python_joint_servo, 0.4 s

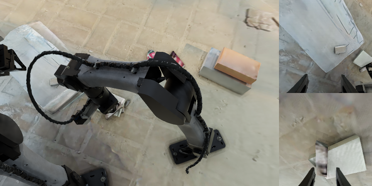R joints 50 120 95 -77 1 -65, 227 44 58, -13 -17 -98, 90 40 -19, 36. L joints 16 113 117 -90 14 22, 377 288 204, 14 -21 -97, -12 -97 19, 55. Camera -2 15 697, 36 -13 -92, -31 -95 2
right.servo_j([0.864, 2.103, 1.651, -1.336, 0.012, -1.131])
right.gripper.move(0.036)
left.servo_j([0.287, 1.967, 2.040, -1.564, 0.243, 0.378])
left.gripper.move(0.055)

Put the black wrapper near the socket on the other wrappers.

right.servo_j([0.853, 2.111, 1.622, -1.330, -0.012, -1.117])
right.gripper.move(0.035)
